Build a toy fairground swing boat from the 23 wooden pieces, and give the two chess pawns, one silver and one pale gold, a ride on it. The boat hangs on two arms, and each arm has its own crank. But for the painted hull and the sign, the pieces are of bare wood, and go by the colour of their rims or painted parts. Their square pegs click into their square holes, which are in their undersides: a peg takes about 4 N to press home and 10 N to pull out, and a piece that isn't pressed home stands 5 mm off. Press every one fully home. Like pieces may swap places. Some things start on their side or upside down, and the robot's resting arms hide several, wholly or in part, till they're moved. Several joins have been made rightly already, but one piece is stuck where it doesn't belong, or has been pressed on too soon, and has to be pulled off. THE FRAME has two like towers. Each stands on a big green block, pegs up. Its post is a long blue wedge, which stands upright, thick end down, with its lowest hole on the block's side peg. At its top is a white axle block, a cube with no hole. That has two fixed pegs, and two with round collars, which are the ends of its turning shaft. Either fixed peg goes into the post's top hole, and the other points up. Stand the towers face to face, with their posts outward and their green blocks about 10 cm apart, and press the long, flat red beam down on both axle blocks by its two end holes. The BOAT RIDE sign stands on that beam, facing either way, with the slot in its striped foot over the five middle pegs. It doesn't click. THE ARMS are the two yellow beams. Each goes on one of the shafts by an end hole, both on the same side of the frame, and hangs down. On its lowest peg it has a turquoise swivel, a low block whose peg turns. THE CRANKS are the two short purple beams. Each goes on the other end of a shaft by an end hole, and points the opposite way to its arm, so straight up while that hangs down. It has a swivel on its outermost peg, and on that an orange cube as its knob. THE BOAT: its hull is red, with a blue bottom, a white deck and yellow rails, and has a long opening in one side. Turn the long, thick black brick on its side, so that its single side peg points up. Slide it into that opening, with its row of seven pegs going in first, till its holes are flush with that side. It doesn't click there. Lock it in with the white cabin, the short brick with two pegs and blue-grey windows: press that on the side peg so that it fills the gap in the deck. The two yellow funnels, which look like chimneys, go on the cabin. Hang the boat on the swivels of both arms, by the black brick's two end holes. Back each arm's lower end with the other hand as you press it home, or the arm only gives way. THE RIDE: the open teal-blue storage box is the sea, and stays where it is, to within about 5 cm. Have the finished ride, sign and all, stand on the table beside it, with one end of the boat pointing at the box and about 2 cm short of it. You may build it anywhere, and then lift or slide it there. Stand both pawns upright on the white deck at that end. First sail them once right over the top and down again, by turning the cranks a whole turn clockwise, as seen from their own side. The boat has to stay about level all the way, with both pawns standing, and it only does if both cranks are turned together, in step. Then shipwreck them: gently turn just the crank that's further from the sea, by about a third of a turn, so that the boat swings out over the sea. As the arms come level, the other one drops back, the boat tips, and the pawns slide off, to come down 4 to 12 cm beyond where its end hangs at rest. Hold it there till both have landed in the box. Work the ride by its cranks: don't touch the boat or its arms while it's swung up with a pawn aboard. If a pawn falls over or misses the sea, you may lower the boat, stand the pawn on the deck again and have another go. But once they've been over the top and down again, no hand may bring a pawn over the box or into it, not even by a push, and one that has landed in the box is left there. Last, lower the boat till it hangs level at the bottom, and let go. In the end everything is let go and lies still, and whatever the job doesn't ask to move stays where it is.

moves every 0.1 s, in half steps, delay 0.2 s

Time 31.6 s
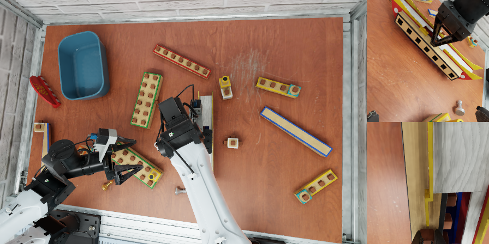C579 R487662253504600499600496495014 L444648243588543521544444430094

R492502499
R492502499
R492502499
R492502499500496506490
R496502498500494506490
R496502500500492506490
R498504500500492506490
R500504500498494504490
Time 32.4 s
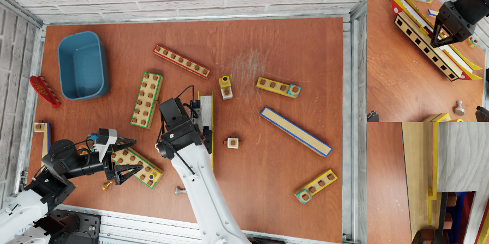C579 R487662252502600500600498497014 L444648243588543521544444430094

R502504500
R504504500
R508504499
R510504499
R512504499
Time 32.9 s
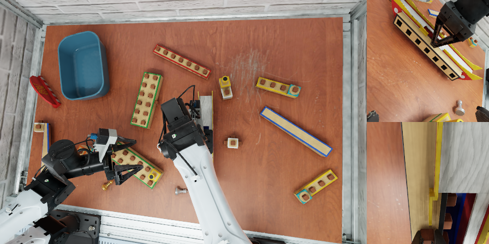C579 R487662252500600500600500499014 L444648243588543521544444430094

R514504501
R514504499
R514504499
R512504499
R510504499
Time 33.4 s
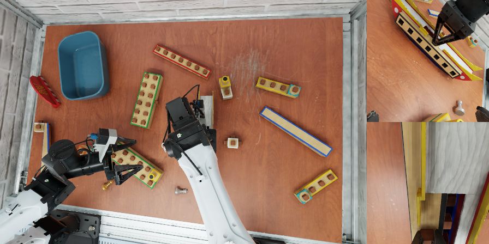C579 R489662252500600500600500499014 L444648243588543521544444430094

R508504499
R506504500
R506504500
R504504498
R504504498
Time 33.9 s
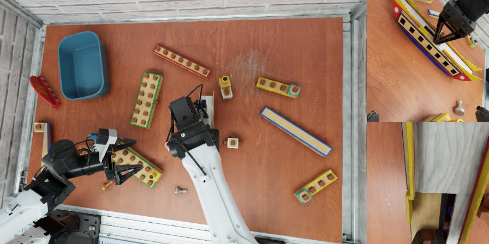C579 R491662252500600500600500499014 L444648243588543521544444430094

R502504498
R502504500
R502504500
hold
hold
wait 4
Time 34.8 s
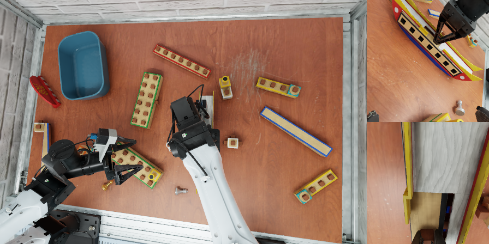C579 R491662252499600500600501500014 L444648243588543521544444430094

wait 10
R502502500
R504502500
R506502498
R508502499500502500490
R510502499
R512502499
R510502499
R510502497
R510502497
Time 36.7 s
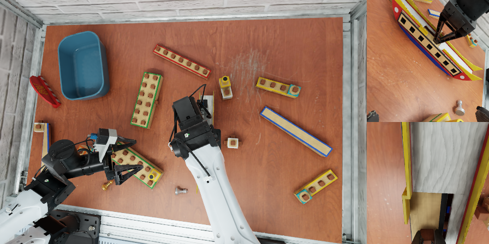C579 R492662253498600500600502500014 L444648243588543521544444430094

R510502497
R510502497
R510502497
R510502497
R510502497
R508502497
R508502497
R506502498
R506502498
R506502498
R506502498
R506502498
R506502498
R504502498
R504506498499502492490
R504508496497504488490
R508508495497506486490
R512508495497506486490
R512508497497506488490
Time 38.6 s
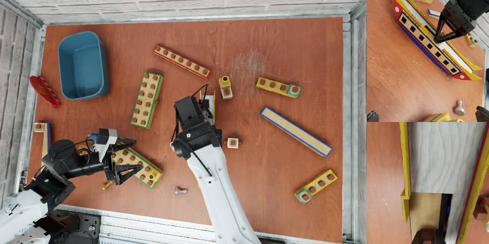C579 R493662253498600500600502498014 L444648243588543521544444430094

R506508496495504492490
R506508496495504492490
R506508496495502492490
R506508496495502492490
R504508496496500494490
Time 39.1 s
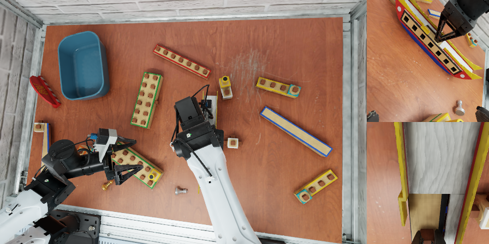C579 R494662253501600500600499495014 L444648243588543521544444430094

R500508496496500494490
R496508496496498496490
R496508496
R496508496
R496508496
R496508496
R498508498
R500508498
R500508498
R500506498
R500502498500500498514
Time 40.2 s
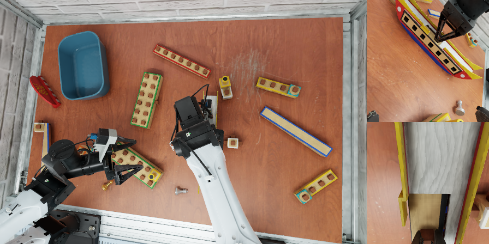C579 R494662253502600500600498495014 L444648243588543521544444430094

R500498500500500500506
hold
R494498498
R492498499
R492498499
R494498498
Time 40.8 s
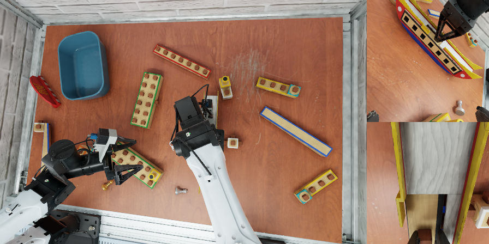C579 R495662253504600500600497495020 L444648243588543521544444430094

R492498499
R492498499
R492498499
R492498499
R492498499
R492498499
R494498498
R494498498
R494498498
R494498498
R494498498
R494498498
R494498498
R496498500
R496498500
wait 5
R498496504
R498494504
R500494504
R502492504
R502492504
R502492502
R502492502
R502494502
R502494502
R502492502
R500492502
R500494502
R500492502
R502492502
R502492502
R502494502
R500492502
R502492502
R502494502
R502494502
R502492502
R502494502
R502494502
R502494502
R500494502
R500494502
R502494502
R500494502
R500494502
R502492502
R502494502
R500492502
R502494502
R502490502
R502488502
R504490502
R506492502
R506492504
